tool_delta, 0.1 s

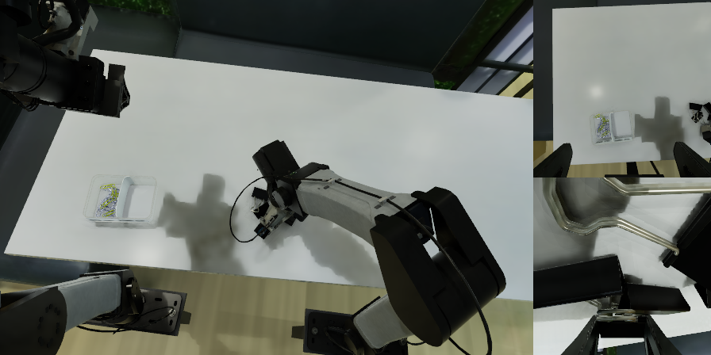R 123 692 288, 21 90 37, -76 -9 64, 39. L -228 391 316, 6 88 48, 99 -1 -11, 92. Camera 712, 7 90 43, 100 -8 0

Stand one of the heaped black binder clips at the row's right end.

R498499495500500500489 L500500500
